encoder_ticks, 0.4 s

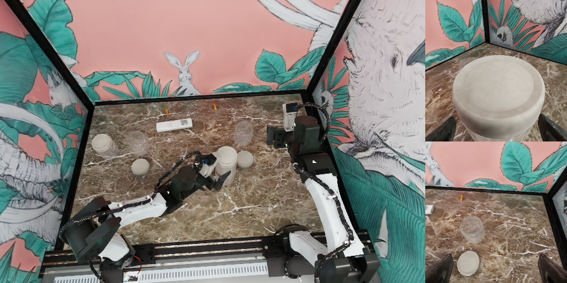R joints 4 64 65 -32 0 0, 357 -280 298, 85 6 -52, 7 -100 0, 90. L joints -57 91 41 35 -1 0, 280 -62 177, 60 -76 -26, -79 -62 0, 90. Camera -82 -28 992, 49 -1 -87, -6 -100 -2
2097,2771,2790,1681,2047,2047,90,1400,3079,2510,2446,2034,2050,90

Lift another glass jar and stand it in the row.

2097,2771,2790,1681,2047,2047,91,1399,3163,2579,2464,2021,2051,91
